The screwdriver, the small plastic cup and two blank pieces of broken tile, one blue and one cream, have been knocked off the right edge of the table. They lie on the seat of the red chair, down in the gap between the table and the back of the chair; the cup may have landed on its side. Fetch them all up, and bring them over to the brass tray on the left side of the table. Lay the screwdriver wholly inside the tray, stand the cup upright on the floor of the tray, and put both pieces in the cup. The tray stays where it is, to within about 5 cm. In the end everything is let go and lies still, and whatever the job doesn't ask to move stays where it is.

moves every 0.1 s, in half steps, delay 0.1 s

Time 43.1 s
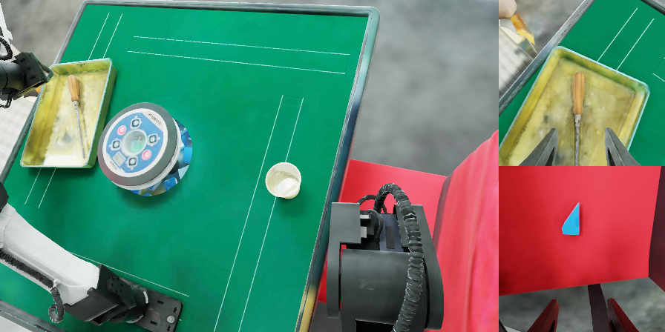C566 R510720252507599507591496459045 L336638366482583553594499533045

R518554592535504493500
R514524569527502494500
R513504547521502495500
R509492535516502496500
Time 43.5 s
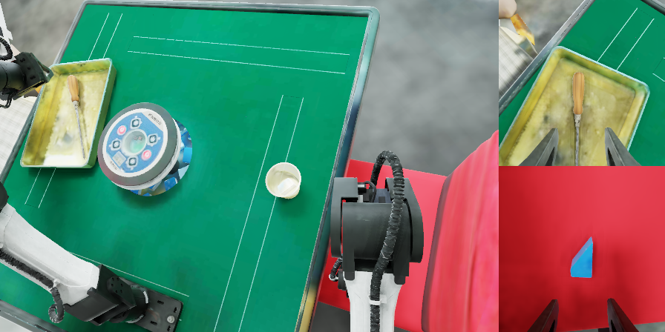C566 R510728260508598517591500458045 L336638366482583553594499533045

R508492525512502496500
R507494519509502495500
R509494517509502495500
R509494517509502495500
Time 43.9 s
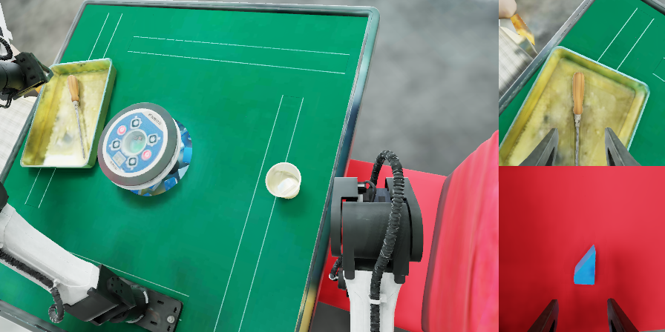C566 R511728262508598519591500458045 L336638366482583553594499533045

R509494517508504497500
R508494513508504497500
R508494513506502497500
R508494513506502497500
R508494513506502497500
R506494511506502497500
R506494511506502497500
R506494511506502497500
R506494513506502497500
R506494513508502497500
R506494513506502497500
R506494513506502497500
